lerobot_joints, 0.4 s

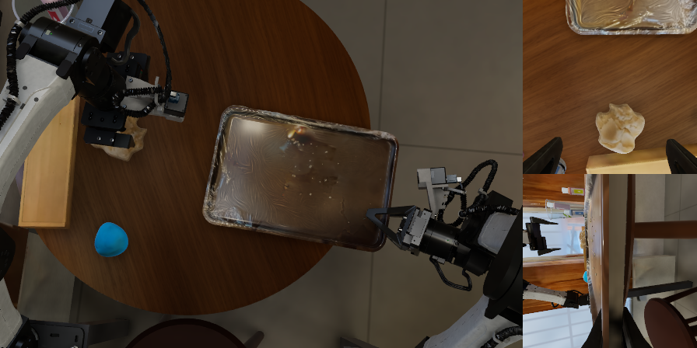R joints -23 120 38 -26 -76 -21, 256 -243 7, 31 92 -24, -4 -23 -97, 14. L joints -19 116 104 -76 13 77, 365 147 130, -4 -24 -97, -99 11 1, 93. Camera 103 -68 1091, 19 2 -98, 8 -100 0
{"right_j1.pos": -23.3, "right_j2.pos": 119.9, "right_j3.pos": 37.7, "right_j4.pos": -26.1, "right_j5.pos": -75.7, "right_j6.pos": -20.7, "right_grip.pos": 15, "left_j1.pos": -18.5, "left_j2.pos": 116.0, "left_j3.pos": 104.3, "left_j4.pos": -75.7, "left_j5.pos": 13.4, "left_j6.pos": 77.2, "left_grip.pos": 99}

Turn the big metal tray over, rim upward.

{"right_j1.pos": -23.2, "right_j2.pos": 119.5, "right_j3.pos": 37.5, "right_j4.pos": -24.7, "right_j5.pos": -76.0, "right_j6.pos": -19.9, "right_grip.pos": 0, "left_j1.pos": -18.5, "left_j2.pos": 116.0, "left_j3.pos": 104.3, "left_j4.pos": -75.7, "left_j5.pos": 13.4, "left_j6.pos": 77.2, "left_grip.pos": 100}
